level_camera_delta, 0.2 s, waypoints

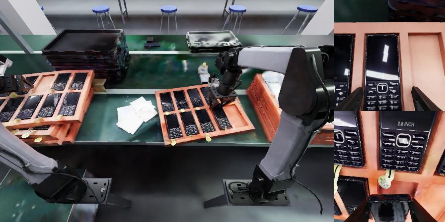R 233 497 416, -7 100 -6, 97 8 23, 55. L -649 413 457, -4 78 62, 99 -4 12, 73. Camera 557, 0 79 61, 100 1 0

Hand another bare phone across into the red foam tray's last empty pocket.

R503512501501499500493 L494511501500500504499
